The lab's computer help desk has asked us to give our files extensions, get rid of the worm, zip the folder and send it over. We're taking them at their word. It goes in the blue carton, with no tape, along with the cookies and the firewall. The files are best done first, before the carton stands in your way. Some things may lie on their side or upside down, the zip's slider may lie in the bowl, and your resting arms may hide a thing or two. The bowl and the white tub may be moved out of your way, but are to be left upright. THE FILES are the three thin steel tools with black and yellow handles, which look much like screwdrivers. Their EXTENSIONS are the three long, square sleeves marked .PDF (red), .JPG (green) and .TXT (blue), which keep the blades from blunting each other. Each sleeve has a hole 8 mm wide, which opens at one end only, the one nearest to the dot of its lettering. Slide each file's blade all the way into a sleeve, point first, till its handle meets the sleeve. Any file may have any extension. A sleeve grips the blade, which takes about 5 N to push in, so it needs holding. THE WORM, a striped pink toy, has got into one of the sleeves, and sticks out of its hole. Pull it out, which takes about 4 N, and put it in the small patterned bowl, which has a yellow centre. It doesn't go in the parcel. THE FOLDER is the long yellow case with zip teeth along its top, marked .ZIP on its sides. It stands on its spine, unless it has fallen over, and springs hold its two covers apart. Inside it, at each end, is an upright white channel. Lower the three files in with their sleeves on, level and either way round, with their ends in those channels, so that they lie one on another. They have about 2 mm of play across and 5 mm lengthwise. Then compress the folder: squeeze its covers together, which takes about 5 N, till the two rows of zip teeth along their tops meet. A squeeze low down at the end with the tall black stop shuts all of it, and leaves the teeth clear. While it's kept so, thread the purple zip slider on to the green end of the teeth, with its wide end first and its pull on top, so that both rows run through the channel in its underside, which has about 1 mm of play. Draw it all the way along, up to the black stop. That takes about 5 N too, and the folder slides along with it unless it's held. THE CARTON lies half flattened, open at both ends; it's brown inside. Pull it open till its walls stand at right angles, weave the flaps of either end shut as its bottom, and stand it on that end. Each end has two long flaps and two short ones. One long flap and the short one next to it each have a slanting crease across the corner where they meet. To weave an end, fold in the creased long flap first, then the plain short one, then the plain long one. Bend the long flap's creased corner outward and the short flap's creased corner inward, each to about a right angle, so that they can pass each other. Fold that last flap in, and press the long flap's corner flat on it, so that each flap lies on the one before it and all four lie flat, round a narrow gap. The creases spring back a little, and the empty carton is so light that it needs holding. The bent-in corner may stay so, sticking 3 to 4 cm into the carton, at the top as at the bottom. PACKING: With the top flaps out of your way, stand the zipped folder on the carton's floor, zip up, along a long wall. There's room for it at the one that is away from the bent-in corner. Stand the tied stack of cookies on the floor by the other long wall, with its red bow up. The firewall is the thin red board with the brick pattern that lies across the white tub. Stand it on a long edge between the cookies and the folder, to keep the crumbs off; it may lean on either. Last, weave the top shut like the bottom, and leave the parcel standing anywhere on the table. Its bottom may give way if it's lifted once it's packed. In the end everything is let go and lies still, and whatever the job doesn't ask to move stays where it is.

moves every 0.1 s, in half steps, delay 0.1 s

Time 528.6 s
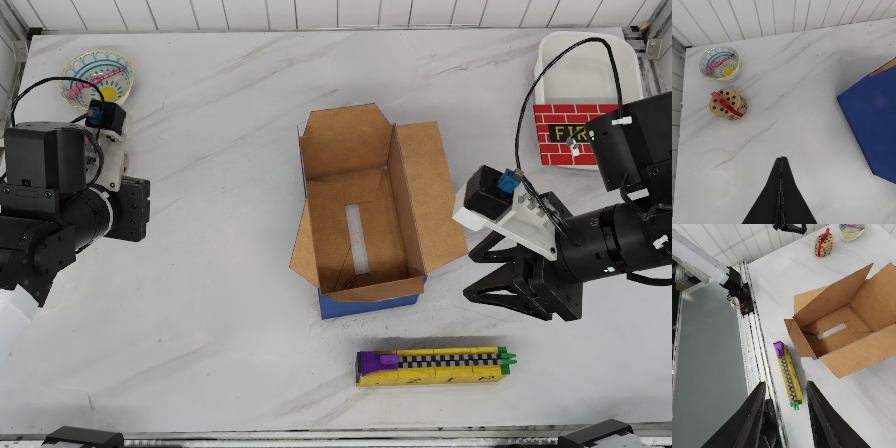C566 R532644295435576505528519594044 L432670335511578561598500483000

R498632471525466471500
R496618480525468475500
R493606486525470480500
R494586492523476483500
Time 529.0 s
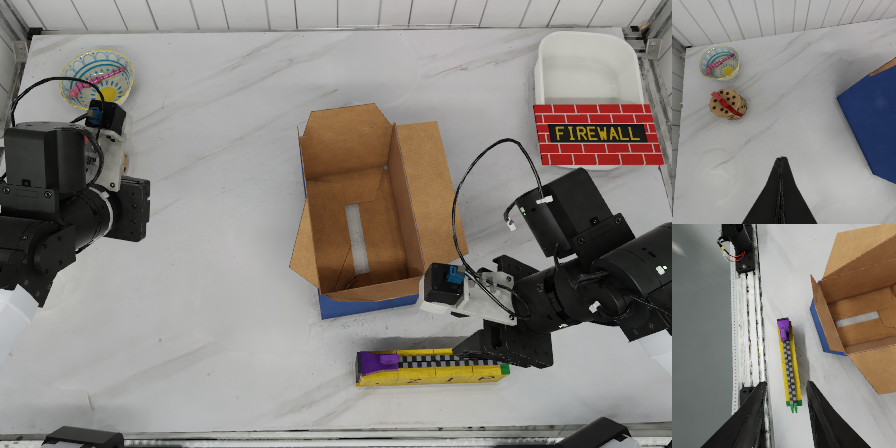C566 R533669285449586497508509599044 L432670335511578561598500483000

R494572494522480486500
R496548500518486491500
R499532503515490494500
R500516504510496497500
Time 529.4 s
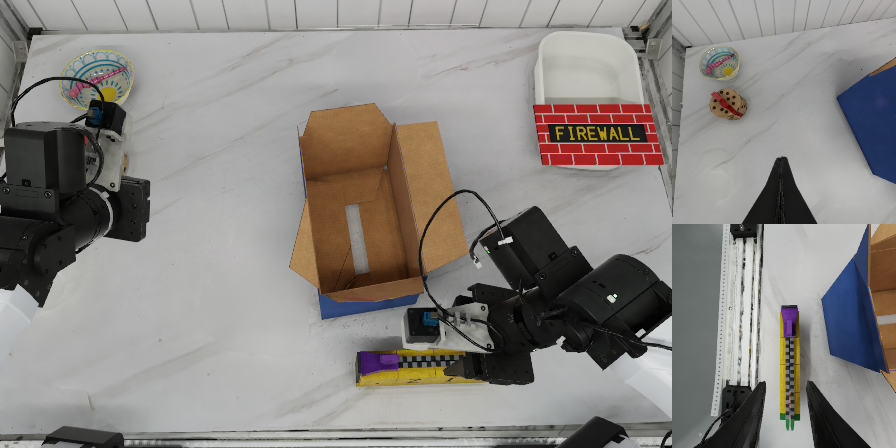C566 R533680283455589497498502600044 L432670335511578561598500483000

R501508502508498498500
R502504499
R503504496
R504504495
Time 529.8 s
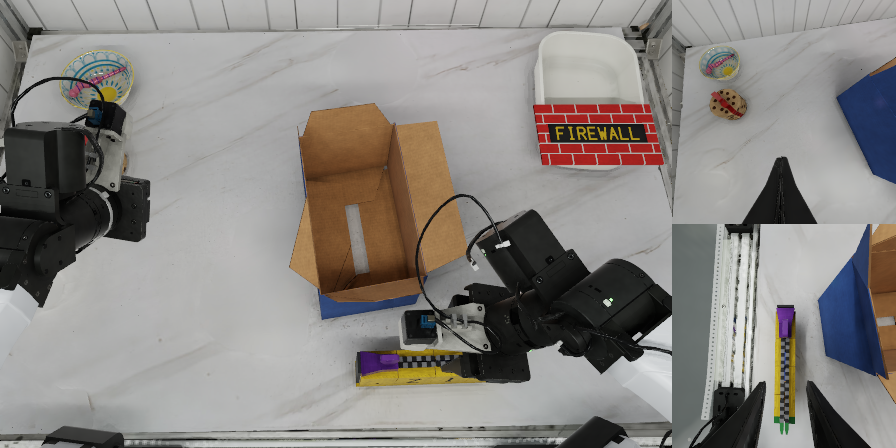C566 R532682285455590500496498600044 L432670335511578561598500483000

R503506494
R503504494
R503504494
R505504493
R505504493
R505504493
R505504493
R503506494
R503504494
R503504496
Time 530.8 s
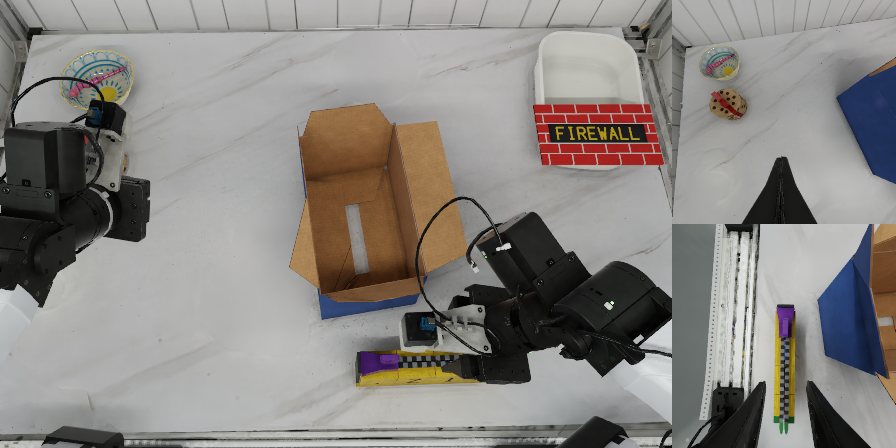C566 R533682284456590501496497600044 L432670335511578561598500483000

R503502496
R503502496
R503502496
R503502496
R503502496
R503504496
R501502497
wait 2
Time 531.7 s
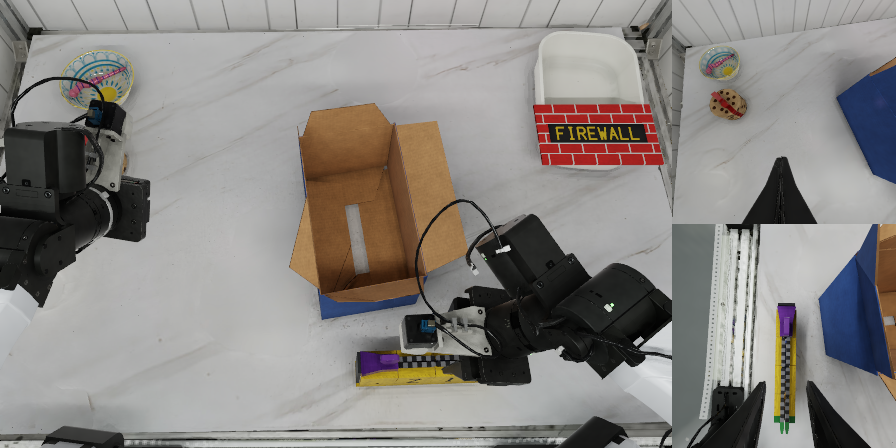C566 R533682284456590501496497600044 L432670335511578561598500483000

hold
R499514498497500499491
R496528500497500499491
R491546500497502499495
R487552505
R485542510
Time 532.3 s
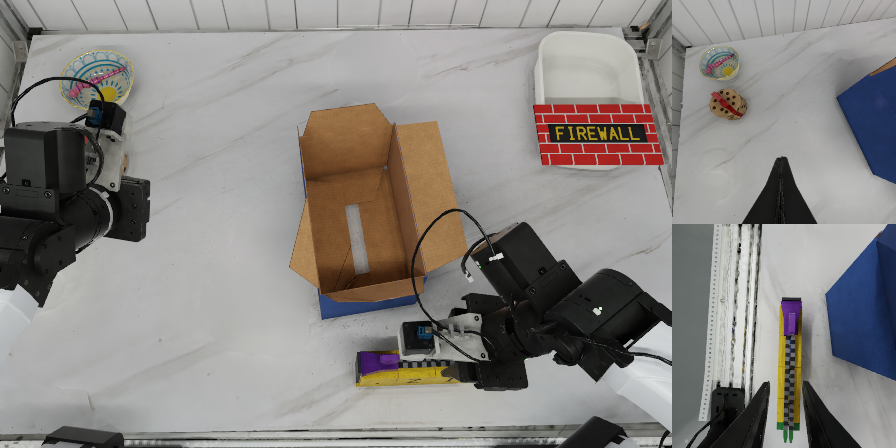C566 R533686283457590499495499600035 L432670335511578561598500483000

R485532515505504504500
R485526515505504504500
R486522512505504504500
R488518511
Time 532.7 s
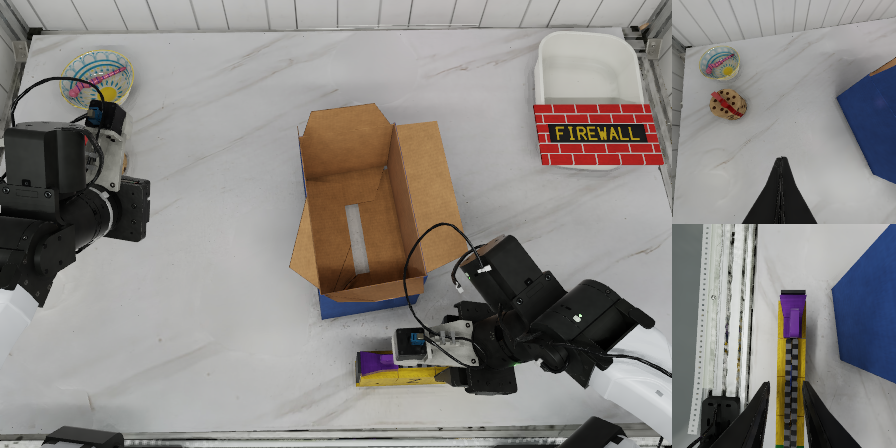C566 R532693283458591499495499600035 L432670335511578561598500483000

R490516512
R491518509
R491516509
R491516509
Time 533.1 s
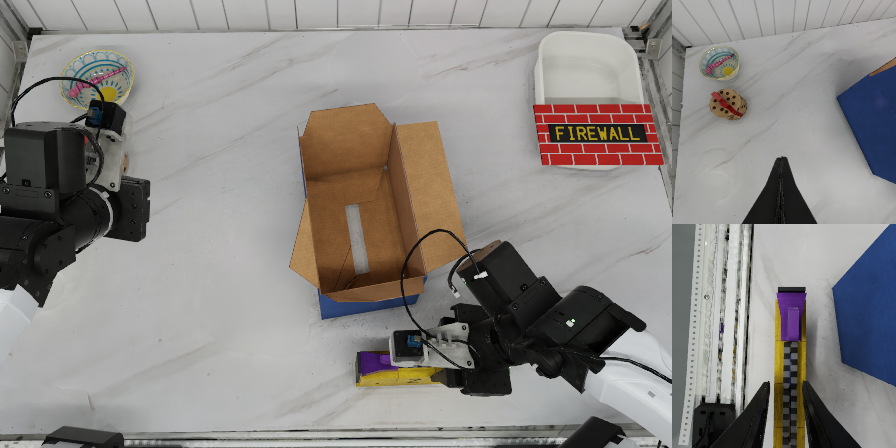C566 R531696283457590500496498600035 L432670335511578561598500483000

R491516509
R492514506
R494508506
R495504507
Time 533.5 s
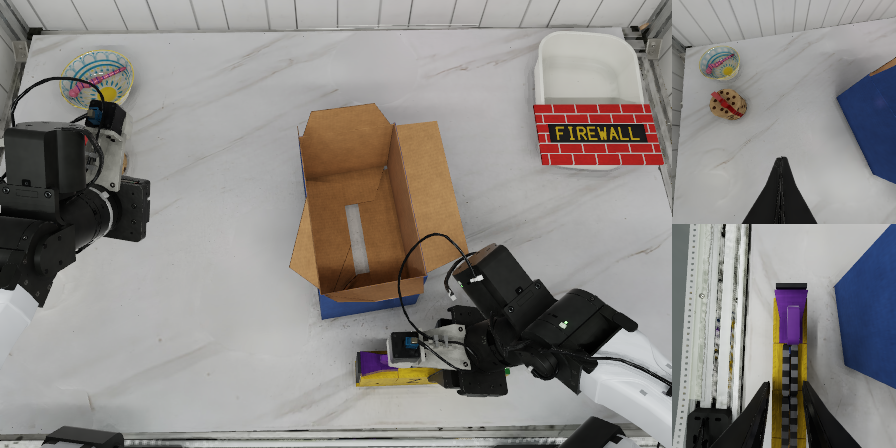C566 R531699283457590500496498600035 L432670335511578561598500483000

R497502506
R496502505
R497502504
R497502504
R497502504
R497502504
R497502504
R497502504
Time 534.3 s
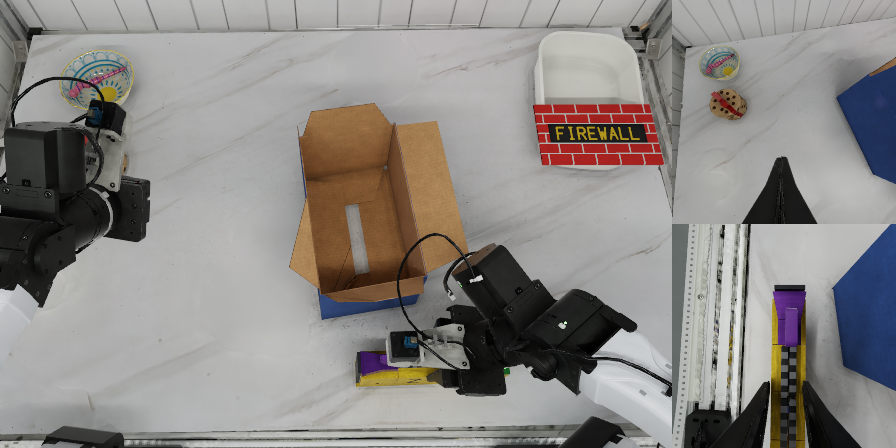C566 R530699283456590501496497600035 L432670335511578561598500483000

R499502503
hold
hold
hold
R501502502500500500464
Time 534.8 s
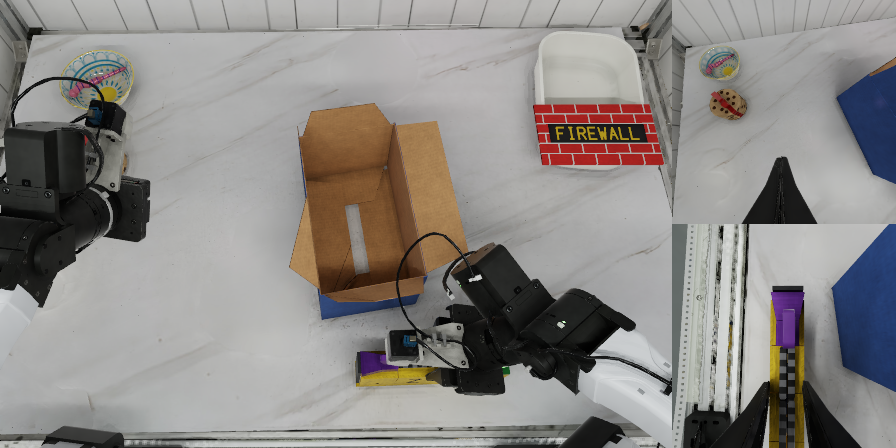C566 R530699284456590501497497600035 L432670335511578561598500483000

R501502502499500498464
R500502500499500498487
R500502500499500498488
R500502500499500498488
R500502500499500498488
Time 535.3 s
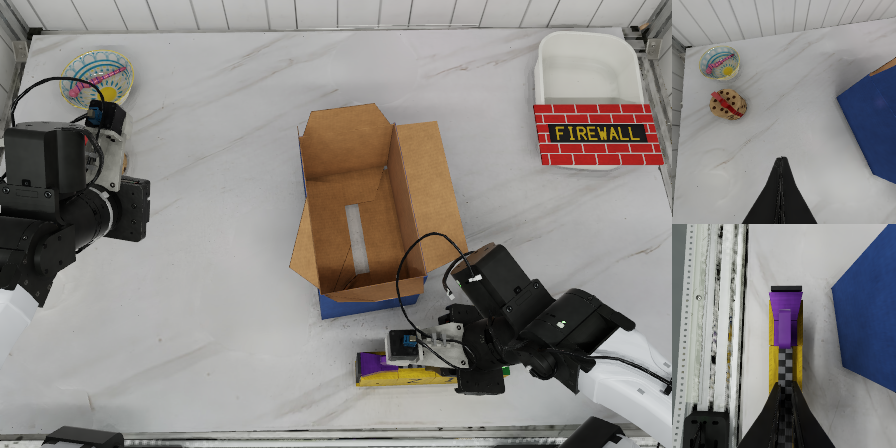C566 R530699284456590501497497600012 L432670335511578561598500483000

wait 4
R500486500
R499472498
R501440497
R500410496501500502490
R495370498504500507490
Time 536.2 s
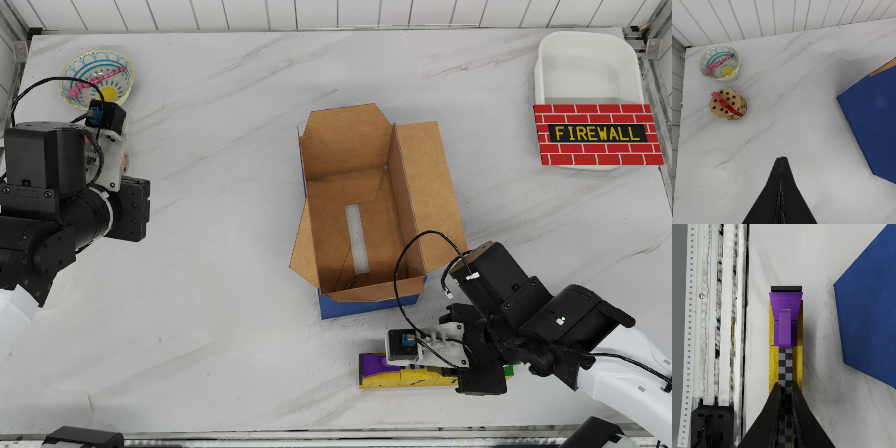C566 R531696283460591500497499600012 L432670335511578561598500483000

R491344500507498512490
R493330495507498514490
R499332489505498513490
R502346483501498511490
